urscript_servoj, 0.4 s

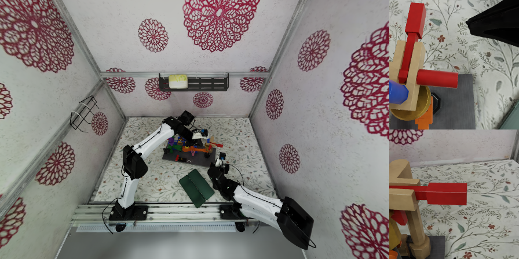R joints 50 53 15 13 59 23, 263 -214 166, 96 -19 -20, -19 -98 -1, 0. L joints -40 124 126 -64 37 53, 319 -102 213, -13 -69 -72, -98 21 -2, 0. Camera -118 -61 887, 64 -1 -77, -1 -100 0
servoj([0.8684, 0.9280, 0.2572, 0.2286, 1.0255, 0.3990]) # right
rq_move(255) # right
servoj([-0.6963, 2.1716, 2.2045, -1.1177, 0.6484, 0.9222]) # left
rq_move(255) # left

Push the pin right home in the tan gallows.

servoj([-0.7162, 2.2124, 2.1792, -1.0314, 0.6475, 0.8672]) # left
